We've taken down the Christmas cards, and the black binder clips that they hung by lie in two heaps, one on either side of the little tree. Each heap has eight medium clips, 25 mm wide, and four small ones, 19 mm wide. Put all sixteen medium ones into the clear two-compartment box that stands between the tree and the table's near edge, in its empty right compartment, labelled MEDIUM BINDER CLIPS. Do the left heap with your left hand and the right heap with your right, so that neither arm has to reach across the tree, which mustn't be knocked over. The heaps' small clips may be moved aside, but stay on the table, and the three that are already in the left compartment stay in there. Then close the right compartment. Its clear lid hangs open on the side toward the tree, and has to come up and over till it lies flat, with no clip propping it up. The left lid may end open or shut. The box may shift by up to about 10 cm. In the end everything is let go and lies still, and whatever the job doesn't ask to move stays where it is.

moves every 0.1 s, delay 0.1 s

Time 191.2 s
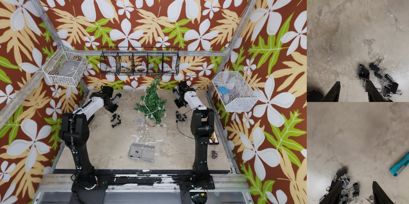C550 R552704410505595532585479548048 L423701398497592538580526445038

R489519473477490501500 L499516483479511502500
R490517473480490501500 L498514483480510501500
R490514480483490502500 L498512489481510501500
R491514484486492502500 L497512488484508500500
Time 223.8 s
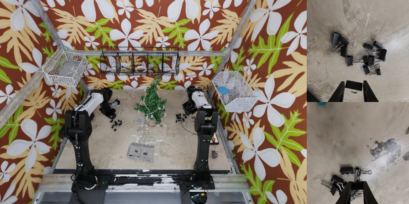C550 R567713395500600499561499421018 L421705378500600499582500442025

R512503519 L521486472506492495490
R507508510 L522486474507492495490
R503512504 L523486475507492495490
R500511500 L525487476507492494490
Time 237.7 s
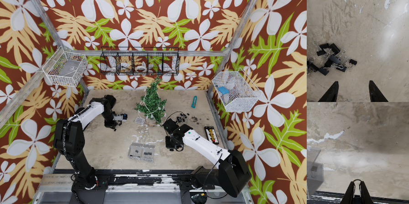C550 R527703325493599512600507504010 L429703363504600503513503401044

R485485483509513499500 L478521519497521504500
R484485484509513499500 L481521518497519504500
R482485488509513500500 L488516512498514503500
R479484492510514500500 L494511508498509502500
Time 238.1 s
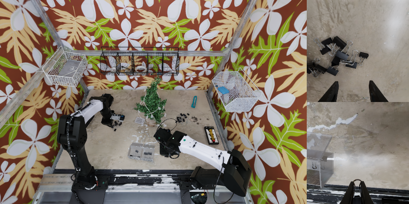C550 R519703316494599514600506502010 L423707369501600502494502400044

R475484497510514500500 L497507504498505501500
R470481501511513502500 L498507503498502500500
R468481508511512503500 L498507502
R467481513510511503500 L498507502
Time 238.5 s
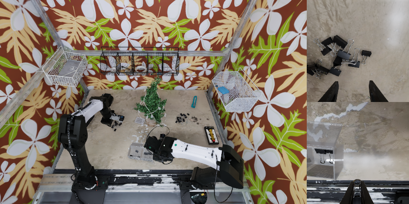C550 R510703310497599516600504497010 L422708370500600502488502401044

R465481520510510503500 L498507501
R464481523510508503500 L498505500
R475481521509506504500 L499502499
R478484521509505504500
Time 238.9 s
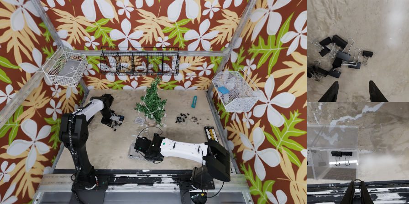C550 R499703312498598518600503491010 L421709371500600501488501401044

R480486521509504504500
R477487522508504503500
R483486520508504503500
R485485519508504504500
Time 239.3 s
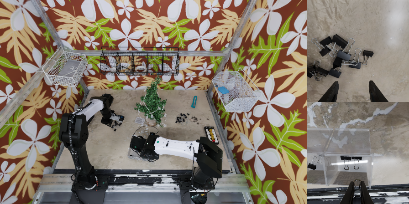C550 R494705314499598518600503491010 L421709371500600501488501401044

R487484518508503504500
R486485519508503504500
R486485519508503504500
R488485519508503503500
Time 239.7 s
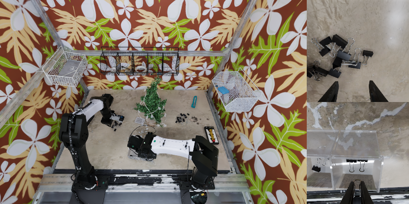C550 R491706315498598518599503490010 L421709371500600501488501401044

R488485519508503503500
R487484519508503503500
R490484517508503503500
R492482516508503503500
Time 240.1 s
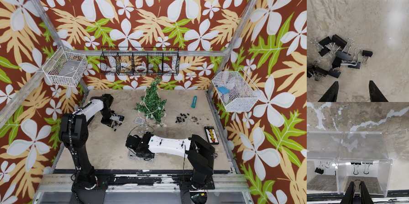C550 R488707316498598518599503490010 L421709371500600500488500401044

R495482515508503503500
R495481515508503503500
R496482515508503503500
R496482515508503503500
R497484513507503502500
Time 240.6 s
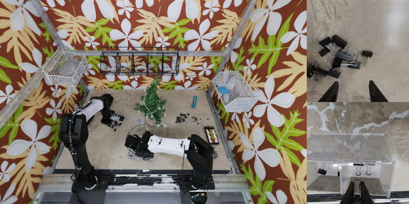C550 R487706317497598520599505490010 L421709371500600500488500401044

R499488509505502502500
R502491505503502501500
R503494502
R502496501
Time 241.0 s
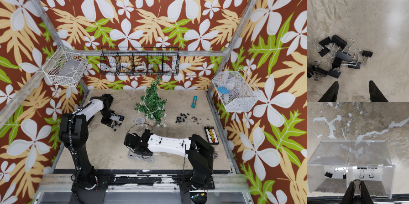C550 R486704320496597525599507489010 L421709371500600500488500401044

R501498500
hold
hold
hold
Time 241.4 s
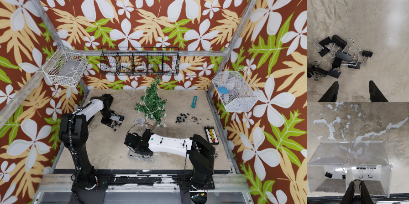C550 R486703320497597525599507488010 L421709371500600500488500401044

hold
R498511499500498501500 L500508501500501500500
R497520498500497500500 L500516501499502500500
R497521498500497500500 L500517501
R498525497500496500500 L500520500
R499527497499495499500 L500519499
R500529497499495498500 L500518499
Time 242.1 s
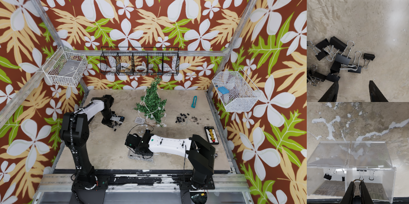C550 R486706320495596526599508489010 L421713371500600500488500401044

R498527497499495498500 L500516499
R498524496499496498500 L500513500
R500523496499496498500 L500512500
R501522496499496498500 L500513499
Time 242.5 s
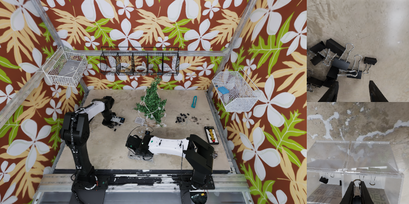C550 R486710320494596526599508491010 L421716371500600500488500401044

R502523495498496498500 L500514498
R502524495498496497500 L500514498
R503524495498496497500 L500513498
R503521495498496497500 L500511498
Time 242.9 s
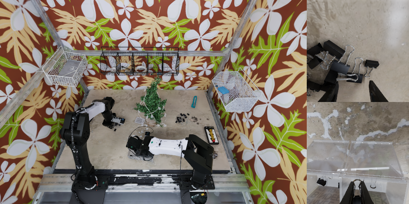C550 R486712320493596526599509492010 L421718371500600500488500401044

R503518495498496497500 L500509498
R502515495498497498500 L500507498
R502515495498497497500 L500507498
R503515495498497497500 L500507497
